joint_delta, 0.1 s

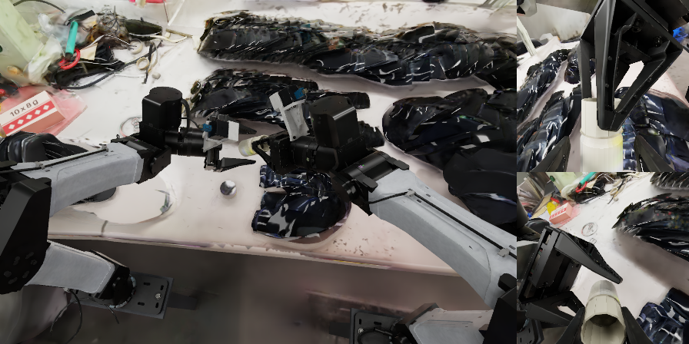R joints 39 89 59 -4 -23 17, 307 33 196, 34 79 -51, 66 -59 -47, 34. L joints -16 89 41 18 59 43, 309 61 173, 20 -95 -26, -95 -12 -28, 61. Camera -7 -20 750, 41 9 -91, 16 -99 -2

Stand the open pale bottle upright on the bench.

R500500500500500500466 L572449497385552572501
